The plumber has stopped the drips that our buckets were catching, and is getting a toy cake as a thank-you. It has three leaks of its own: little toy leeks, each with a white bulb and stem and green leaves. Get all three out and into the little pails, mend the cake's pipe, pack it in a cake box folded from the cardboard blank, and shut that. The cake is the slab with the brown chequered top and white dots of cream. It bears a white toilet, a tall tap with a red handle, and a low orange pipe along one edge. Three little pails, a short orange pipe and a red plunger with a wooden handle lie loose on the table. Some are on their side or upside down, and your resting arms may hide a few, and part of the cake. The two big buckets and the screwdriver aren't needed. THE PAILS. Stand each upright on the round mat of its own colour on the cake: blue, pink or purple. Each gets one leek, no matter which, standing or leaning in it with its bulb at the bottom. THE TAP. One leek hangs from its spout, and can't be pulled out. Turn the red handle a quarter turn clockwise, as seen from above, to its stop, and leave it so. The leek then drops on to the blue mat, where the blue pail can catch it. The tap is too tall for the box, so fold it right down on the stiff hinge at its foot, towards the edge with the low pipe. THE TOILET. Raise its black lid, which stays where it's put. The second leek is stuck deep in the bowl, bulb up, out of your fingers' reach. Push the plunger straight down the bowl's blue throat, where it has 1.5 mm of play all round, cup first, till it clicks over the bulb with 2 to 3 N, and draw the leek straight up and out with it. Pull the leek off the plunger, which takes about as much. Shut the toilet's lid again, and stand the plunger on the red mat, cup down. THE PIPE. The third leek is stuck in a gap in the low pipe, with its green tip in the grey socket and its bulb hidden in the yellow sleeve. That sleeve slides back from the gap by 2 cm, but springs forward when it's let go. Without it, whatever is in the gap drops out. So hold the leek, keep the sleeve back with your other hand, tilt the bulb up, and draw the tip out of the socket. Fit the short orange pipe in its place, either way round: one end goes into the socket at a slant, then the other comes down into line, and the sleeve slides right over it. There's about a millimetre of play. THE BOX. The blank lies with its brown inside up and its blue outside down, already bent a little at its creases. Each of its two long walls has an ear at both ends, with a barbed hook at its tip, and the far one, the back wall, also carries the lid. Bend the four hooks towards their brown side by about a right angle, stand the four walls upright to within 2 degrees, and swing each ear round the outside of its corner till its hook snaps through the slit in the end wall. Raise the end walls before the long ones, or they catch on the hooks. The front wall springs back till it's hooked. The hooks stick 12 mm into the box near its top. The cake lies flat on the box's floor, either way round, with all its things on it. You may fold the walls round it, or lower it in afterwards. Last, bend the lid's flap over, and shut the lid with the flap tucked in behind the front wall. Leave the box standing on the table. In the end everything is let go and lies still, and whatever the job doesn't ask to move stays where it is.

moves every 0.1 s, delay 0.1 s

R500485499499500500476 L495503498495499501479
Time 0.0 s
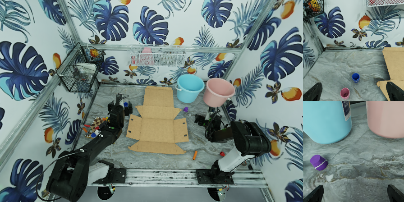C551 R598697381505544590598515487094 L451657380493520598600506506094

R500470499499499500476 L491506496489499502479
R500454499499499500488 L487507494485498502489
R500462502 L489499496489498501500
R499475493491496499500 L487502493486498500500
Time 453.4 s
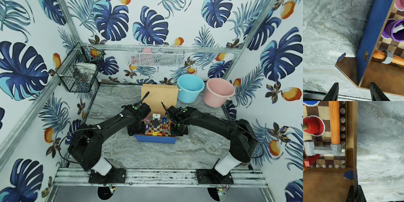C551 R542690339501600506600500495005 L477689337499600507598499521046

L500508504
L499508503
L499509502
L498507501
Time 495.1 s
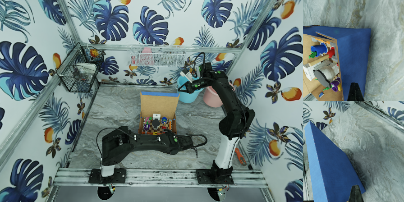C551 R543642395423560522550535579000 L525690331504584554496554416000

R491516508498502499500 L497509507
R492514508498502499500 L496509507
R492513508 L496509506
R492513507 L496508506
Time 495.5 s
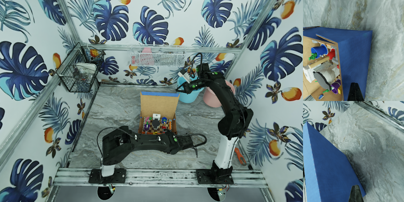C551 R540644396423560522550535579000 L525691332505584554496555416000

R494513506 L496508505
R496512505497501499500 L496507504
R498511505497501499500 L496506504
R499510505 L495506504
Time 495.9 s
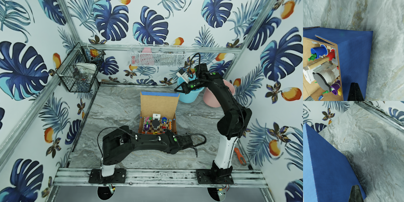C551 R539645396423560522550535579000 L525691332505584554496555416000

R500507504 L495506504
R500504503 L495506504
R500503502 L495506504
R500503502 L495506503
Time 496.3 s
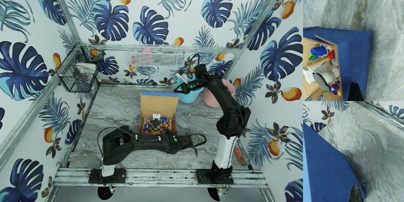C551 R539646397423560521550536579000 L525692332505584555496555416000

R500503503 L496504503
R500503503 L499502502
R500503502
R500504502
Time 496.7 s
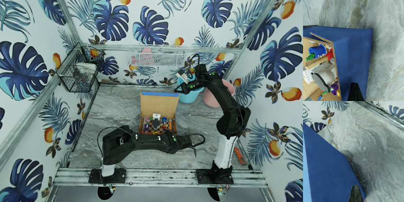C551 R539646397423560521550536579000 L524693333504584555495555416000

R500504502
R500504502
R500504502
R500504502
R500504502
R500503502
R499503502
R499501501
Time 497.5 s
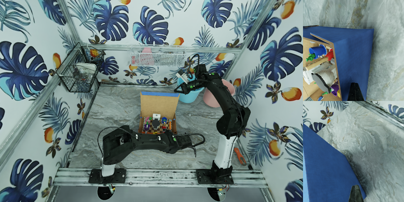C551 R539647397424561522551536578000 L524693333504584555495555416000

hold
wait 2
R498497487
R497495473
R496493459
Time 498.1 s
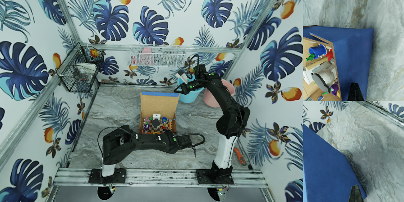C551 R539649396424562520551537577000 L524693333504584555495555416000

R497482454503500500500
R497479455504499497500
R493485452500497496500
R490495448496494493500
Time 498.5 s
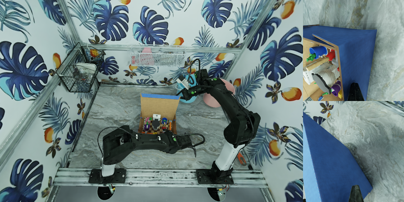C551 R540648384427565522554535577000 L524693333504584555495555416000

R490503442491493492500
R490510440489492491500
R491515439488491490500
R492521440487491490500
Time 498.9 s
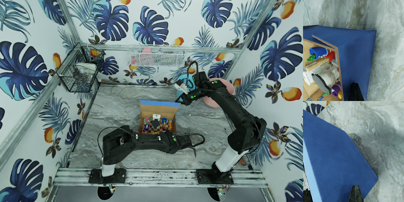C551 R538649373434573517555532577000 L524693333503584555495555416000

R494525442487491489500
R496530446489493492500
R499533451492495494500
R501535457495497497500
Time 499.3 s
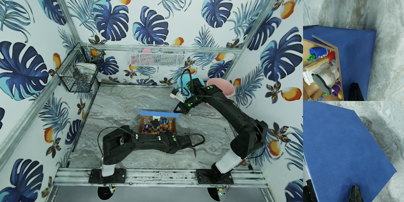C551 R535657360440580506552533579000 L524693333503584555495555416000

R502536463496499498500
R503533470495500498500
R503531476495500497500
R504530479495500497500
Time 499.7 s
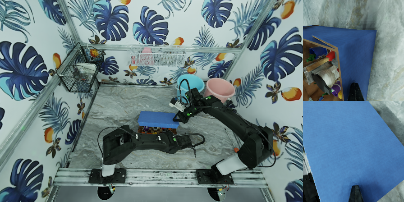C551 R534666351440580505551533580000 L524693333503584555495555416000

R504531481495500497500
R505532482496500497500
R506532484496500497500
R506532487497500497500
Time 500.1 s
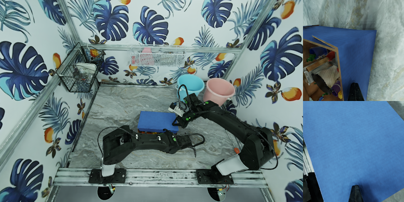C551 R534674348440580503550535579000 L524693333503584555495555416000

R506533489497501497500
R507532491497501496500
R507531492498501496500
R507525493498501496500
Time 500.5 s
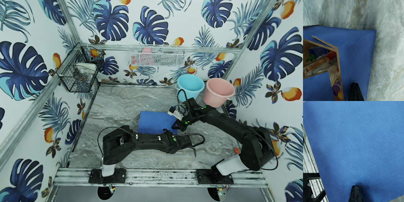C551 R534680346439579502550536579000 L524693333503584555495555416000

R507525494498501496500
R507524495497501496500
R507525494497501496500
R507525495497501495500
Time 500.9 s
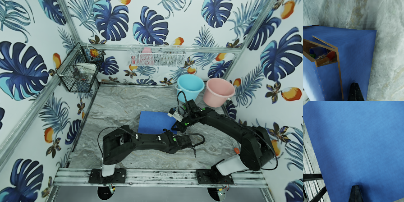C551 R534682346439579503550536579000 L524693333503584555495555416000

R507525495497501495500
R508526495497501495500
R508526494497501495500
R508523494497501495500
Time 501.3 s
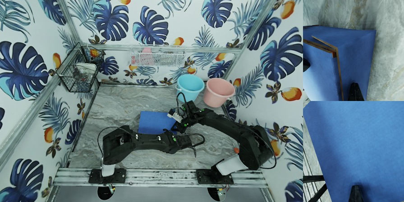C551 R534685346439579503549536579000 L524693333503584554495554416000

R508521493497501495500
R508520493496501495500
R509520493496501495500
R509520492496501495500
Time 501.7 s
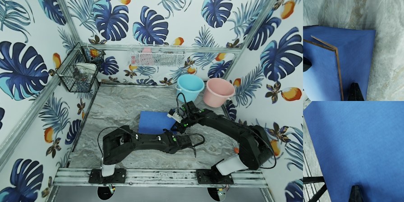C551 R534685346438578503549535580000 L524693333503584554495554416000

R509520492496501495500
R509521492496501495500
R509521492496501494500
R510520492495501494500
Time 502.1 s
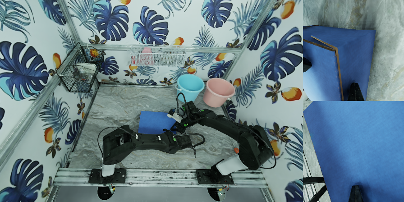C551 R533685347438578504549535580000 L524693333503584554495554416000

R510520491495501494500
R510520492495501494500
R510520492495501494500
R510520491495501494500
R510520491495501494500
R510508491495501494500 L499487492
R510495492495501494500 L498476484
R510482492496501494500 L483466483498495498500
R508471493497501496500 L467460483494491496500
R515470495498504495500 L453462488491487495500
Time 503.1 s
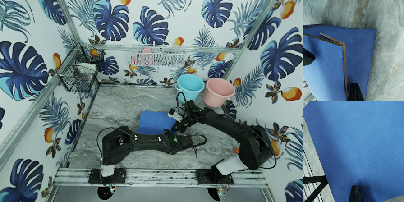C551 R535683346441581502551535578000 L523688331503583556497556417000

R525474495498506494500 L448470490489485495500
R533477496498509493500 L444483492487484498500
R528484496498508494500 L458496489488489501500
R532488497499510493500 L460496487487490500540
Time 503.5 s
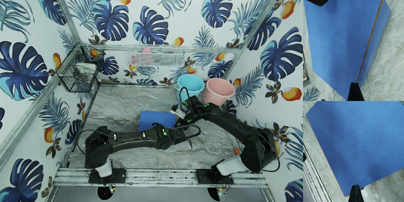C551 R540675347446584505558533575000 L509677332500585553515552416000

R538490498499511492500 L458493487487490498540
R546488501500514491500 L451489488486487497540
R536489501500511493500 L461490488488491497540
R535489499500511493540 L463492486488491497540
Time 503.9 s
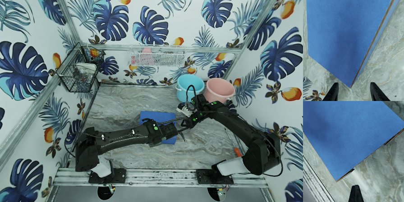C551 R551673349453588510569529567000 L498672333497588548528546416065

R538489499500511492540 L460494485487490498528
R545488500500514490540 L453491487486488497512
R535488500501511492540 L463493486487491498500
R535489499501510492540 L464493485487491497500
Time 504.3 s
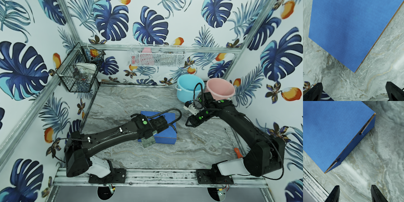C551 R560671350460591514577525559057 L488669333496590543539541418092

R539490498500512491527 L462495485486491497500
R546488500500514490511 L456492488486488495500
R549486500500515489500 L455490491487488494500
R549486500500515489500 L458492492487490493500
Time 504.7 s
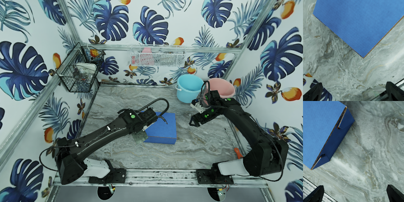C551 R573669353471594519587517547093 L474665335493593536555534424092

R548488498500515489500 L464495493487491493500
R549489498499515489500 L469496497488492491500
R549489498499515489500 L473496501490492489500
R548489499499515489500 L477495505492493488500
